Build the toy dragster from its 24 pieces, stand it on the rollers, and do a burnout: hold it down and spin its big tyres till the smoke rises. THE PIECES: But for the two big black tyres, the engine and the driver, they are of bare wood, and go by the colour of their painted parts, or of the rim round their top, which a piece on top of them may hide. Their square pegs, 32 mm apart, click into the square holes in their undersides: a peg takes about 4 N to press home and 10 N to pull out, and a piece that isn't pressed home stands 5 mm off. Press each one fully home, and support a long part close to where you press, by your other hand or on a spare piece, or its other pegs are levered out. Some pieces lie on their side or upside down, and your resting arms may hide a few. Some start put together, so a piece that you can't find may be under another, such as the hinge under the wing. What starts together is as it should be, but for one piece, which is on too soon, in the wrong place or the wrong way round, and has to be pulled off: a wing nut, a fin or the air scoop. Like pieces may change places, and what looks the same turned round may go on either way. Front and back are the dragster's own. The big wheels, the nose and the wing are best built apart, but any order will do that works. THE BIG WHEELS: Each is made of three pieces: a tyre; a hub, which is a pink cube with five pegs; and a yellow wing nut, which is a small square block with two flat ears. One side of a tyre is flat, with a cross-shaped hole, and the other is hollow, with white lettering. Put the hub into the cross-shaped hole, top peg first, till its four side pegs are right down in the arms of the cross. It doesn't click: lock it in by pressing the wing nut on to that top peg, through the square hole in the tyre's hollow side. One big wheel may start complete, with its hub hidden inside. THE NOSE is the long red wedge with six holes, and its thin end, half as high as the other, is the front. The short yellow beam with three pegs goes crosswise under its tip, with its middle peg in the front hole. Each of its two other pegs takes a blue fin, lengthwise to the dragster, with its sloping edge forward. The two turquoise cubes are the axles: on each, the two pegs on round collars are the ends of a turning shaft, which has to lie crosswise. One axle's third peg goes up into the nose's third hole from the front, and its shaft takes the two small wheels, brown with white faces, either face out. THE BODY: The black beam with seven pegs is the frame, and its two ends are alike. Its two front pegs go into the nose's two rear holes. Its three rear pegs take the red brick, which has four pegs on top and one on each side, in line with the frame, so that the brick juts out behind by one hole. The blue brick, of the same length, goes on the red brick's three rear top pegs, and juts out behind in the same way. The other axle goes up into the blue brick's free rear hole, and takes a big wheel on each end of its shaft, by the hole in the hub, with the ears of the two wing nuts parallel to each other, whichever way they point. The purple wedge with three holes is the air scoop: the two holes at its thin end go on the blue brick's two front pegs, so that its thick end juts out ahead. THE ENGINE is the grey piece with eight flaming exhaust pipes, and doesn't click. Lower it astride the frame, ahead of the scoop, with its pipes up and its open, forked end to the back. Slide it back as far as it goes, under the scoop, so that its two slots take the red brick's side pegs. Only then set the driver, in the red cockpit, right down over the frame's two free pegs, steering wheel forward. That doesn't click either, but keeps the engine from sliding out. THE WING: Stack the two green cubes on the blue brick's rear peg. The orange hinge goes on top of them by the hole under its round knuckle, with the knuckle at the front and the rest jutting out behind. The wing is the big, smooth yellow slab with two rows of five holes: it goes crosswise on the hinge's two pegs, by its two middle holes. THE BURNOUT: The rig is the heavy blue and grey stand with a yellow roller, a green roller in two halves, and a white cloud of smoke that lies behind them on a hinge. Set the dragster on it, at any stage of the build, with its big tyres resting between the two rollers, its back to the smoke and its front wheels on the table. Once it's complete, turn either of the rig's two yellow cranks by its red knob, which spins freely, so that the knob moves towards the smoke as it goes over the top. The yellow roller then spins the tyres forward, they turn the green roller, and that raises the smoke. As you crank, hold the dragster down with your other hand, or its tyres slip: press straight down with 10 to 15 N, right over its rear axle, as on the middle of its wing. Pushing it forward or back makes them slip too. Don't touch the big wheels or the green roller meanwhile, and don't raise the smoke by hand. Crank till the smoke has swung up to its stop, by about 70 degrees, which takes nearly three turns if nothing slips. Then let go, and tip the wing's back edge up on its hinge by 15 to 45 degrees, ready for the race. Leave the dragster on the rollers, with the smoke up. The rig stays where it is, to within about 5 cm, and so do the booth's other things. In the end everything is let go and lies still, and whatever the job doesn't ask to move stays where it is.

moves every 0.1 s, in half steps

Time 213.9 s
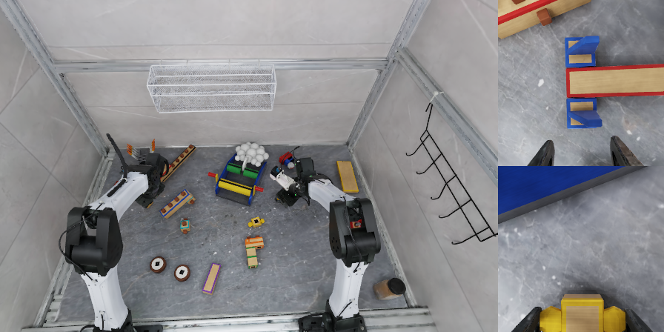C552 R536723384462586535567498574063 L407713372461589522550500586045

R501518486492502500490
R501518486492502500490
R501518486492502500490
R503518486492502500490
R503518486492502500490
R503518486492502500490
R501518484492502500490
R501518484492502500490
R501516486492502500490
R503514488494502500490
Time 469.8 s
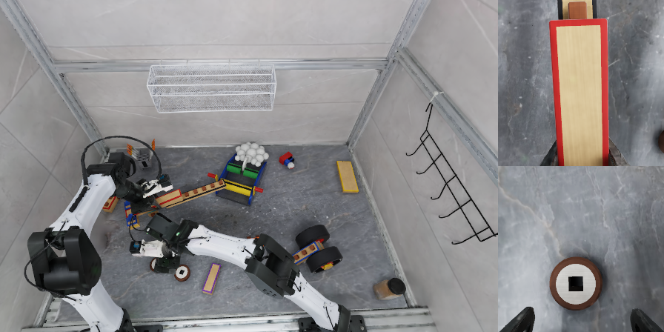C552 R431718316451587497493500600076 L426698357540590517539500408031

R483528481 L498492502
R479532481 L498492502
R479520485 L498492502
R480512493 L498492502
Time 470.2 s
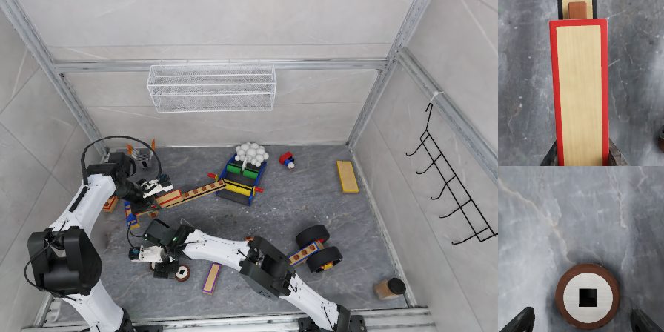C552 R430724313453588495491501600076 L426698357540590517539500408031

R480506497 L498492502
R480506499 L500492502
R482512497 L498494502
R484514495 L498494500
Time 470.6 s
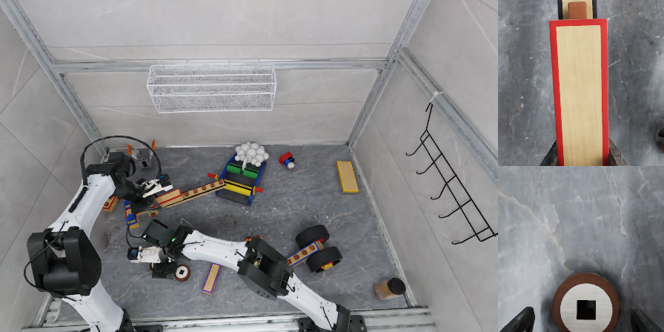C552 R428725314452588495491501600076 L426698357540590518539500408031

R484514495 L498496500
R484510497 L498496500
R486504497 L498496500
R490500498
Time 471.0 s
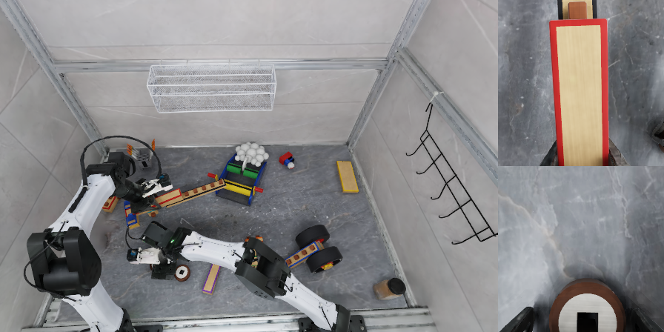C552 R427727313452588495491501600076 L426698357540590518539501408031

R492498498
R492498498
R492498496
R492498498
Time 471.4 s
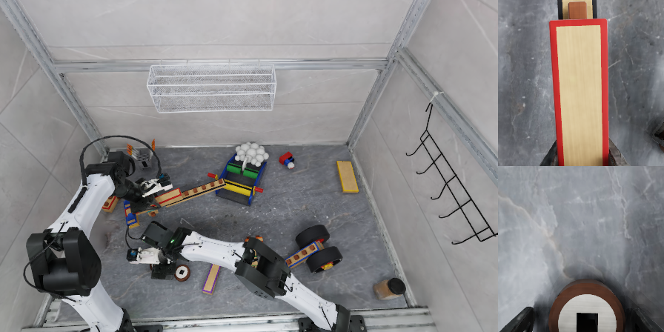C552 R427727314452587495491501600076 L426697357540590518539501408031

R492498498
R492498498
R494500496
R494500496
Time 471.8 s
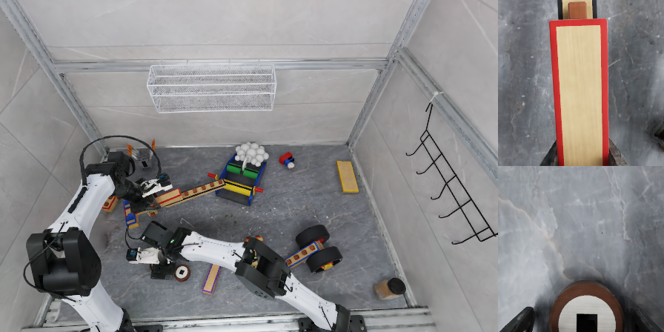C552 R426727313451587495491501600076 L425697357540590518539501408031

R494502498
R496502498
hold
hold
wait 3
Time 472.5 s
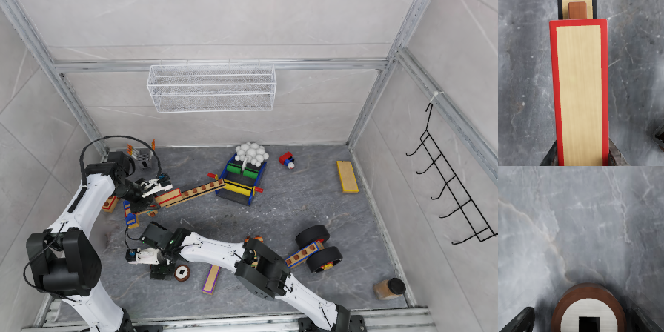C552 R426726313451587495492501600076 L425697357540590518539501408031

hold
R502504502500500500460
R502504502500500498460
R504504502500500498460
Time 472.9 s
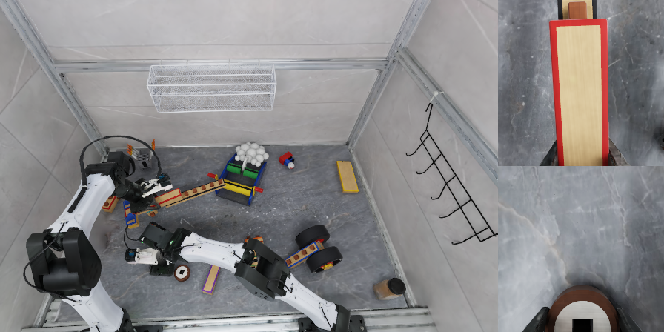C552 R425726313450587495492501600051 L425697357540590518539501408031

R504504502500500498460
R504504500500500498460
R504506500500500498460
R504506502
R504506502
R504504500
R504504500
R504506502
R504506502
R504504502
R504504500
R504504500
R504506502
R504506502
R504504500
R504504500
R514470499498500496490 L514462491500488492490
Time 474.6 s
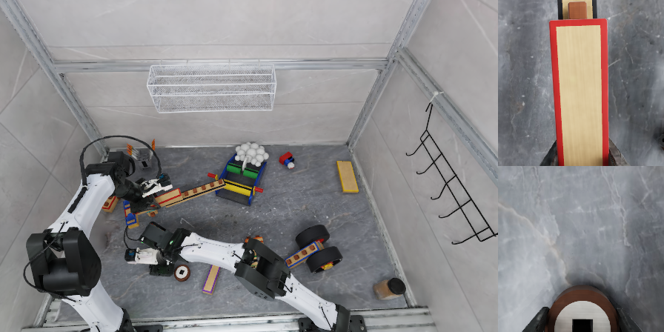C552 R425726313450587495492501600051 L425697357540590518540501408031

R522436495498498492490 L529424483501476486490
R540420498496502490490 L537422486505466478490
R552412504498504492490 L540434494511460472490
R578420508500506498490 L538470496508460466490
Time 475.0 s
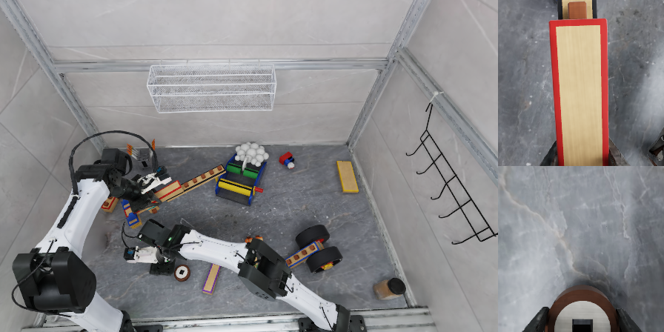C552 R429721312454589494492503600051 L430685355542586529553502416031

R594418508504508506490 L536500498504464464490
R585426514506508510490 L532508507501470468490
R573430519507510514490 L532500511505474470490
R567440519507510514490 L531490513507476470490
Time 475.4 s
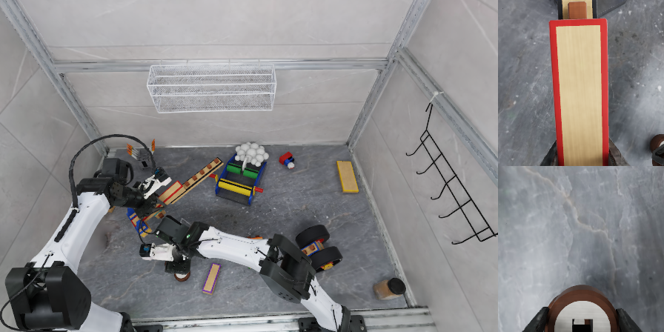C552 R443714312454589496496503600051 L433687352546582534566494426031

R584452512506510508490 L532488509509476468490
R562456511506508508490 L526488511509484474490
R559458527508512508490 L525490513507484472490
R562466539508516508490 L527490513507484472490
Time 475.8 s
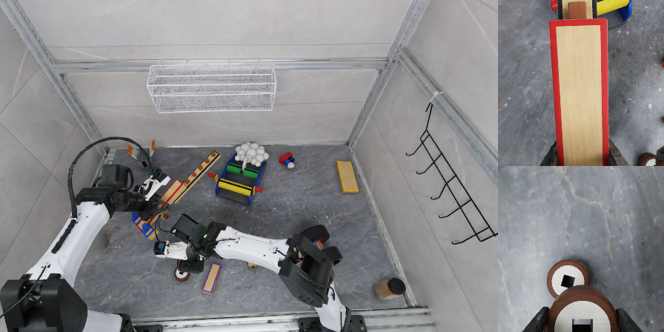C552 R453711313453588498500502600051 L436686351550577540573487433031

R582474548508520504490 L530494507507482468490
R564474541506518504490 L526490507509488474490
R560470543508518506490 L526486511509488472490
R564472545508518506490 L527484513509488470490
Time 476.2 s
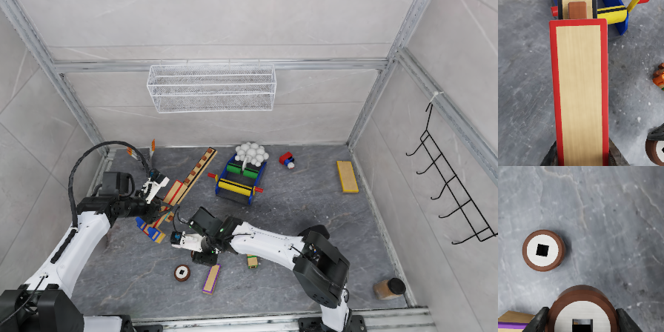C552 R463711319453588504510501600051 L439686350554572544577479440031

R582478548506522502490 L532488507507486468490
R564478541506518502490 L526488509507490474490
R564476541506518504490 L526484511509490472490
R568480541506518504490 L528482511509490468490
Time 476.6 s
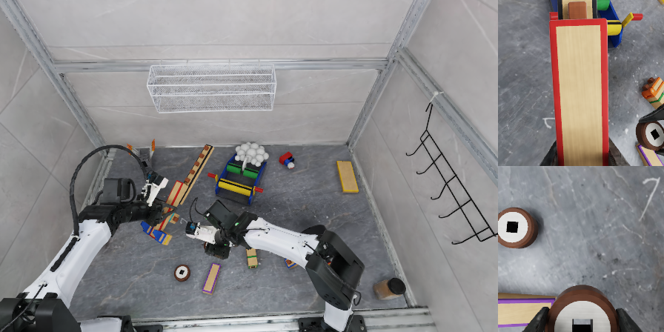C552 R473710326453588509519500598051 L442687348558566548579470447031

R582482544504522502490 L530486505508490466490
R562480535504516504490 L526484509509494472490
R560480535506516504490 L526478511509494470490
R566482535506514504490 L528478509509492468490
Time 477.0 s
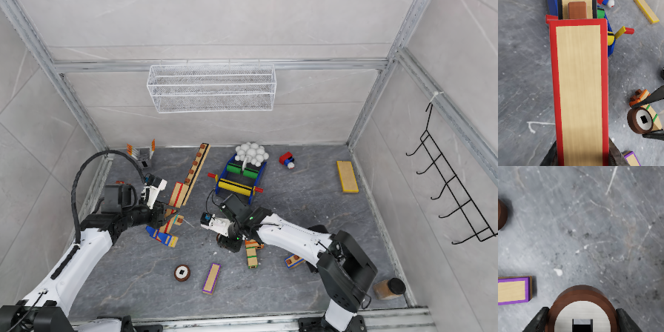C552 R482710332454588514529500596051 L444687347562560550578459453031

R578484538504516502490 L532480503508492466490
R586482546506518502490 L534480502506494464490
R584482544506514504490 L534476506506494462490
R580484538506512504490 L530476505506494462490
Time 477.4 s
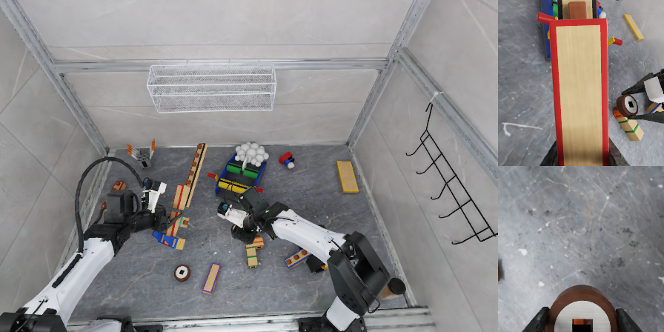C552 R495710340457588520541499591051 L448687345567553552574446460031

R578486538504512504490 L532474503506494460490
R576486537504512504490 L532472501506496460490
R573486533502512504490 L532470501508498462490
R572488535502512504490 L532468503506500462490
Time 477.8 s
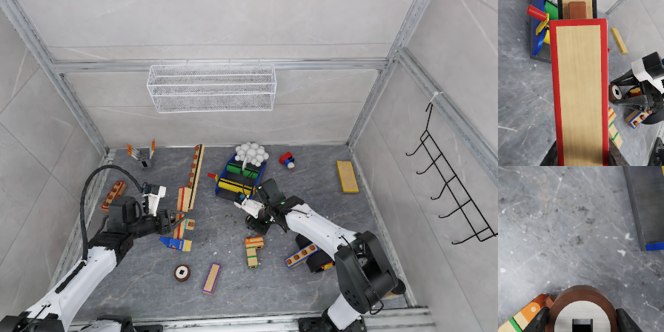C552 R507709349458587525551499586051 L452687343572544553566432467031

R572488539500514502490 L530468501506500462490
R572490541500516502490 L530470499506500462490
R549490524500508502490 L522470501509502472490
R549490526500508502490 L524472501507502472490
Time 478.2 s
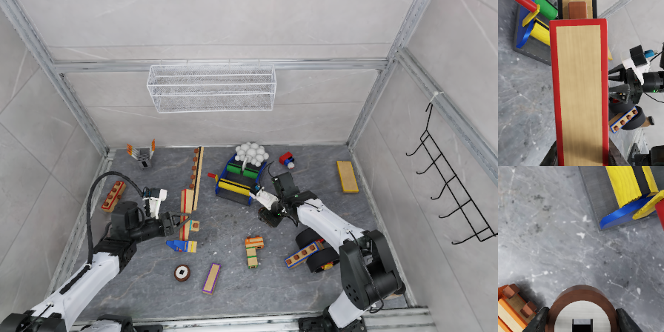C552 R518709356461587530560500580051 L455687341577537552556422473031

R555492532498510500490 L524474501505504470490
R566492541498514500490 L528484497501504468490
R576496547496518500490 L528486493498506466490
R576498543494518500490 L530484495498506466490
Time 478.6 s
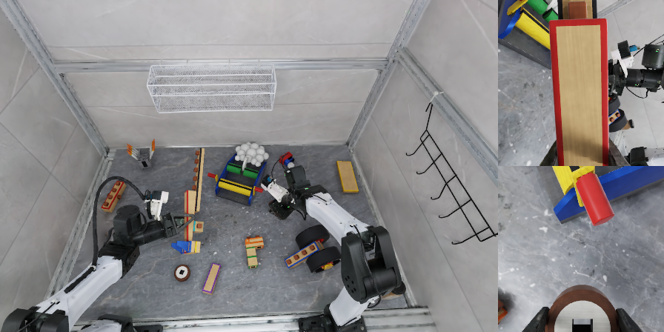C552 R528709364464587533569500572051 L459687340581529550544413479031

R572498539494518500490 L528482495498506466490
R570498539494518500490 L528478493499508468490
R570496541496518500490 L524478493501508468490
R572496545496520500490 L524476493501508470490
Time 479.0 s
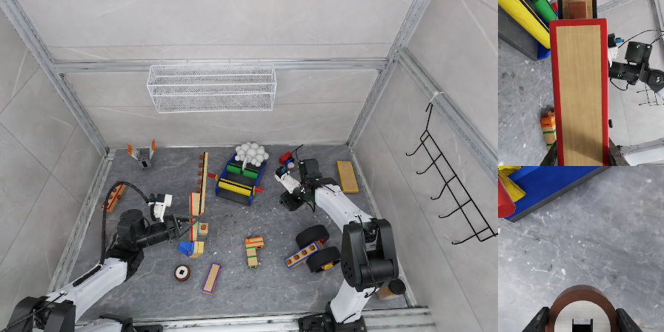C552 R540710372469588536577501563051 L463687338586521547531406486031

R551496528496514500490 L516478495505506478490
R538502538496512500490 L514482495507506480490
R530506549496512500490 L512488495509506482490
R535510570496516500490 L514500493507506482490
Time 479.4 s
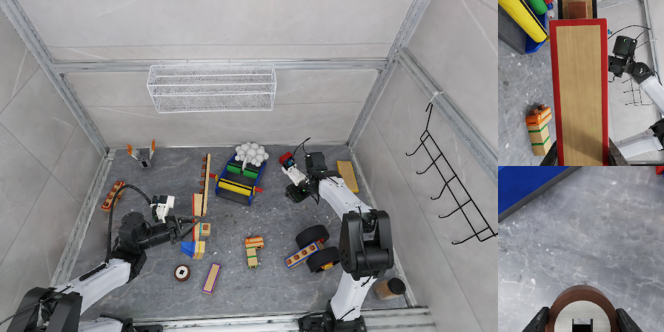C552 R545711381471588538581502558051 L465687337588515545522403490031

R530506547496514500490 L510498494507504486490
R532506547496514498490 L508498494511504488490
R528506553496512498490 L506498496513504489490
R527510573496514498490 L508508494511504488490
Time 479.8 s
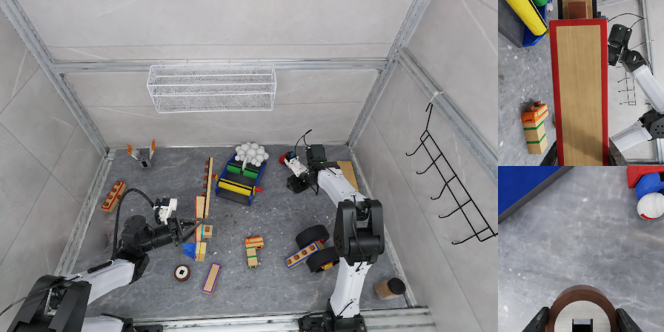C552 R548713392473588540585502553051 L466690337589512543517402493031

R526510551496512498490 L506506494510504492490
R522492499500504498490 L504502494512504493490
R516470455504496498490 L504500494514504491490
R505456426506490500490 L504504494514504493490
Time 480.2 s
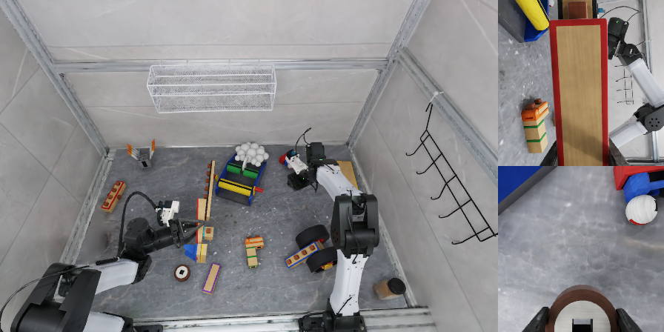C552 R549716393475589538586503551051 L467693336590511542514401495031

R498436416512484501490 L504506492512502493490
R488424419518480501490 L502496492514502495490
R488440447516482501490 L502490494516502495490
R482456447510482502490 L500494496514502495490
